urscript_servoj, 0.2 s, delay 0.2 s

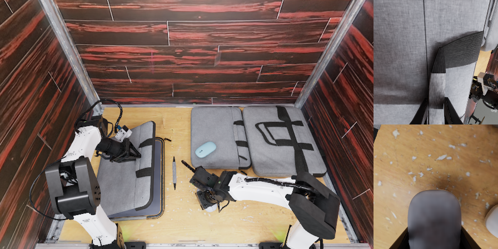R joints 60 98 58 -36 7 32, 187 -23 49, 22 15 -97, 44 -90 -3, 57. L joints 12 99 77 -70 40 8, 319 264 151, 10 -64 -76, 5 -76 65, 18. Camera -124 50 905, 63 1 -78, 1 -100 -1
servoj([1.0455, 1.7028, 1.0056, -0.6258, 0.1157, 0.5665]) # right
rq_move(103) # right
servoj([0.2052, 1.7306, 1.3448, -1.2145, 0.7051, 0.1397]) # left
rq_move(206) # left

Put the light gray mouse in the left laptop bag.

servoj([0.9487, 1.8491, 1.1691, -0.4486, -0.0682, 0.7673]) # right
rq_move(132) # right
rq_move(255) # left
